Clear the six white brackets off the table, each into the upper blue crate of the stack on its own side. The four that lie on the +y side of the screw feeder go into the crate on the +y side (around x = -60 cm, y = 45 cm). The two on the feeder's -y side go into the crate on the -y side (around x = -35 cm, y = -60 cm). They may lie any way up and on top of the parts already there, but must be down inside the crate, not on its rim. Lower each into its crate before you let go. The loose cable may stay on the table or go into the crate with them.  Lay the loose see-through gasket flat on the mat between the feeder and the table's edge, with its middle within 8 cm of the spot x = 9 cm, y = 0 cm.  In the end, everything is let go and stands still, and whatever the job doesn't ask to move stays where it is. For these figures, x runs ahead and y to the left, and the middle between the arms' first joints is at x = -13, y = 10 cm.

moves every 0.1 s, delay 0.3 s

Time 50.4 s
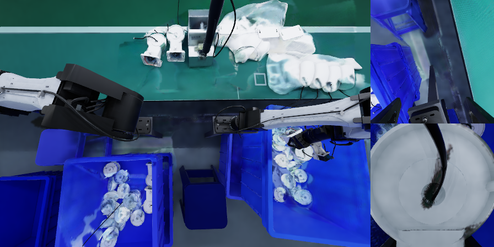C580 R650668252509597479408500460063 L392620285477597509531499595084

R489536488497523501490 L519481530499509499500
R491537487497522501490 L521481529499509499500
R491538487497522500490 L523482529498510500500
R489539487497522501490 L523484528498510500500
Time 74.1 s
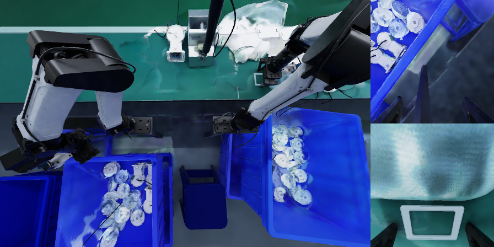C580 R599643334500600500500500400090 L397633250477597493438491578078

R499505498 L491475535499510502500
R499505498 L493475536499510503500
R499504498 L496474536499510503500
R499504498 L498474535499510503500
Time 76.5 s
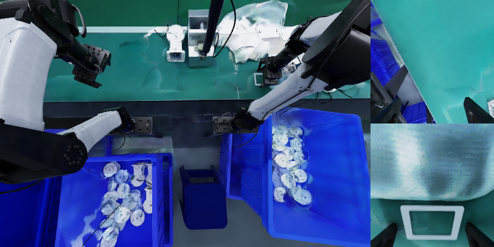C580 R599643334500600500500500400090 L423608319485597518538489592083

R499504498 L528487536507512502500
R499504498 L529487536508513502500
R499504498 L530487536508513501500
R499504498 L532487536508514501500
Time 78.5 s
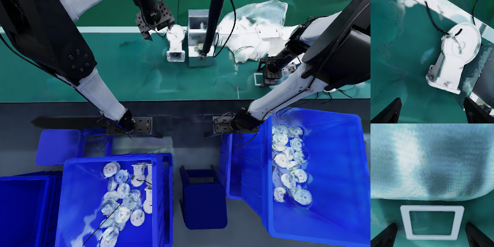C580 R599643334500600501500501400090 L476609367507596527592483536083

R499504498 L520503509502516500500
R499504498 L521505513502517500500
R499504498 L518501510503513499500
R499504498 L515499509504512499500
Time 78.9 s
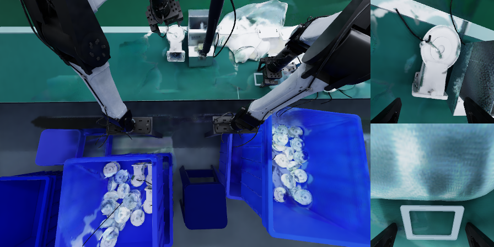C580 R599643334500600501500501400090 L484610373512596526596482522083

R499504498 L512498506505510498500
R499504498 L511500506505510498500
R499504498 L510503505504509499500
R499504498 L509505504503508499500
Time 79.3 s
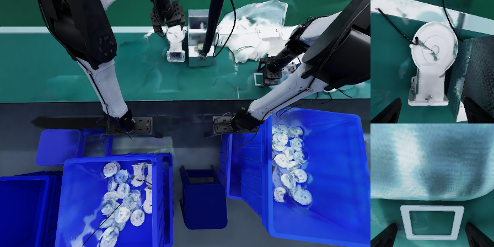C580 R599643334500600501500501400090 L487615375514596523598483513083

R499504498 L508506504503507499500
R499504498 L507507503502507499500
R499505498 L507507503502507500500
R499505498 L506503504502506500500
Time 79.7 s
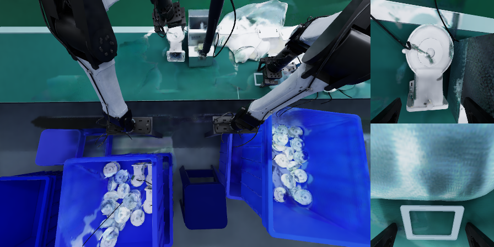C580 R599643334500600501500501400090 L488616376516596524598482506083

R499504498 L506500503503504500500
R499504498 L505498503503503499500
R499504498 L505496502503503499500
R499504498 L504495502502503499500
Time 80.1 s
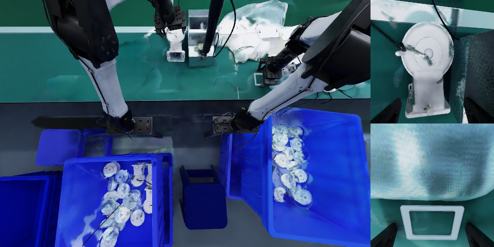C580 R599643334500600501500501400090 L489619376517596523598482502083

R499504498 L504495502502503499500
R499504498 L504495502502502499500
R499505498 L503495502
R499504498 L503495502
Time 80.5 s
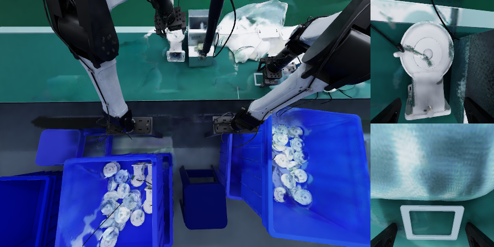C580 R599643334500600501500501400090 L489620376517596523598482501083

R499504498 L502496501
R499504498 L502496501
R499504498 L502496501
R499504498 L502496501
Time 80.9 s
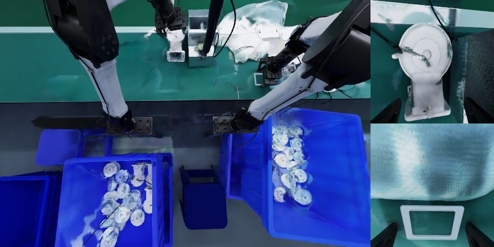C580 R599643334500600501500501400090 L490619377518596523598481500083

R499505498 L501496501
R499504498 L501496501
R499504498 L500496501
R499504498 L500497501
R499504498 L500497501
R499504498 L500497500
R499504498 L500498500
R499504498
R499505498
R499504498 L500512495
R499504498 L501524491500499500500
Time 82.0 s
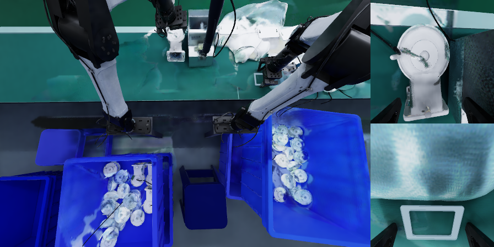C580 R599643334500600501500501400090 L490619377519595524598481499083

R499504498 L501537491
R499504498 L501542494
R499504498 L501538501
R499504498 L500538504
R499504498 L500536503
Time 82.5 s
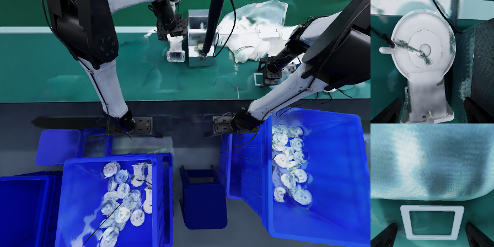C580 R599643334500600501500501400090 L490626374518596523598481499083

R499504498 L499536501
R499504498 L498533498498498501500
R499504498 L497529497497498502500
R499504498 L497525496497498502500
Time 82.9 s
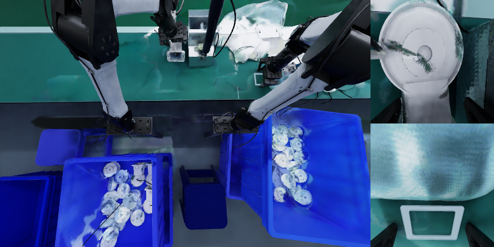C580 R599643334500600501500501400090 L491632375520594526598480498083

R499505498 L497524496496498502500
R499504498499500501468 L497523495496498502460
R499504498499500501468 L497523495496499502460
R499505499500500501483 L498522495496499502460
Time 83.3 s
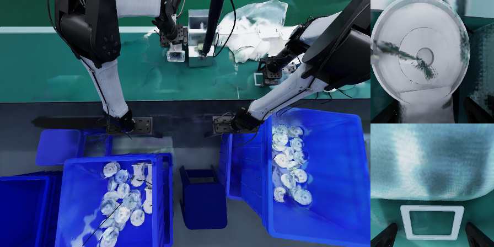C580 R599643334500600501500501400090 L491634376521594527598479498083

R499504498499500501491 L497521495496499502460
R499504498499500501491 L497521495496499502460
R499504498499500501491 L497521495497499501490
R499498498 L497513495497499501490
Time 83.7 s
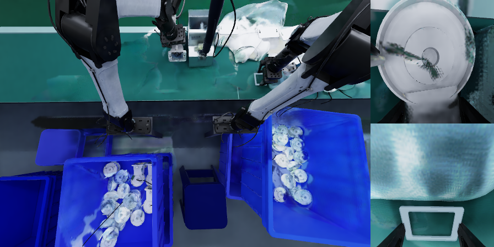C580 R599643334500600500500500400069 L491635376520594527598480499068

R499492498 L497505495497499501490
R499481498 L497488495496499502490
R499470498 L497471495496499502490
R500456500 L497451495497499501490
R501446501 L498434496
R500456499 L499442499
R498471496 L498454498
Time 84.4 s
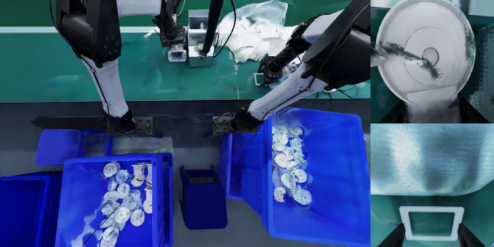C580 R598640333498600498500498400069 L491633375518595525598481500068

R496486493 L497467495
R497489495 L497471496
R499489498 L499469499504500498490
R500489499 L500469501505500498490
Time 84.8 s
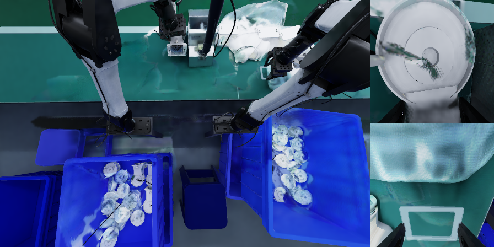C580 R599631334499600500500500400069 L491625375517596522598483500068

R501490501 L501470503505500498490
R502491502 L502475505505500498490
R502495502 L501487503503500499490
hold
